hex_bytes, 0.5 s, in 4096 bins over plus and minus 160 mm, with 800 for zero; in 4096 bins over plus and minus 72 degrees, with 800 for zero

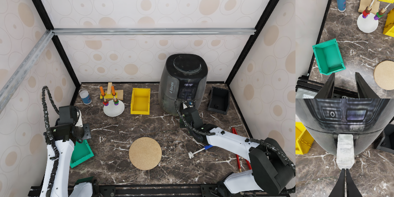R 219 757 487, 1 60 80, 100 -3 1, 3. L -301 689 346, -13 88 45, 97 1 26, 48. Camera 884, 0 78 63, 100 -1 0

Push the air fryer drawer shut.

6EC8205938198118059298008008008008008007C5
